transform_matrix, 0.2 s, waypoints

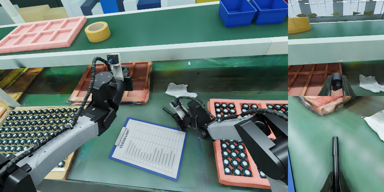R 449 4 13, 56 61 -56, 75 -66 2, 12. L 466 203 317, 100 -2 -6, -3 -100 -4, 20. Camera -1 5 708, 63 19 -75, 12 -98 -15
right matrix: 0.360 0.747 0.559 0.449 0.429 -0.665 0.612 0.004 0.829 0.019 -0.560 0.013; gripper: 0.012
left matrix: 0.060 -0.026 0.998 0.466 -0.038 -0.999 -0.024 0.203 0.997 -0.036 -0.061 0.317; gripper: 0.020

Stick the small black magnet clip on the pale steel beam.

right matrix: 0.366 0.745 0.557 0.448 0.432 -0.666 0.608 0.003 0.824 0.018 -0.566 0.010; gripper: 0.005
left matrix: 0.006 0.009 1.000 0.473 -0.005 -1.000 0.009 0.208 1.000 -0.005 -0.006 0.332; gripper: 0.000
